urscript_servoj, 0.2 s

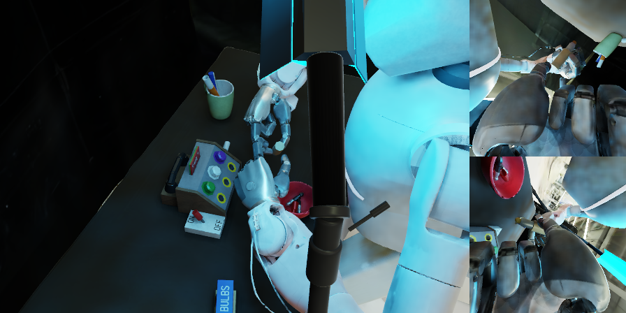R joints 105 -42 -44 96 -50 4 30, 339 -28 170, -63 60 -49, -77 -59 25, 20, tips -40 -87 195, -37 -113 195, -20 -80 96, 0 -81 91, 19 -87 80. L joints 12 -52 48 113 -96 -14 20, 332 20 202, -2 -95 -31, 93 -13 35, 39, tips -44 77 199, -42 125 199, -19 77 100, 2 78 95, 21 84 84. Camera 150 739 984, 25 -63 -73, -93 -36 0
servoj([1.8263, -0.7366, -0.7720, 1.6748, -0.8640, 0.0669, 0.5253]) # right
rq_move(201) # right
set_thumb([-0.040, -0.087, 0.195]) # right
set_index([-0.037, -0.113, 0.195]) # right
set_middle([-0.020, -0.080, 0.096]) # right
set_ring([0.000, -0.081, 0.091]) # right
set_little([0.019, -0.087, 0.080]) # right
servoj([0.2094, -0.9027, 0.8457, 1.9723, -1.6812, -0.2399, 0.3502]) # left
rq_move(154) # left
set_thumb([-0.044, 0.077, 0.199]) # left
set_index([-0.042, 0.125, 0.199]) # left
set_middle([-0.019, 0.077, 0.100]) # left
set_ring([0.002, 0.078, 0.095]) # left
set_little([0.021, 0.084, 0.084]) # left

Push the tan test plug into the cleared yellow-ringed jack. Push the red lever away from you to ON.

servoj([1.8267, -0.7366, -0.7717, 1.6748, -0.8639, 0.0705, 0.5246]) # right
rq_move(241) # right
set_thumb([-0.040, -0.086, 0.196]) # right
rq_move(147) # left
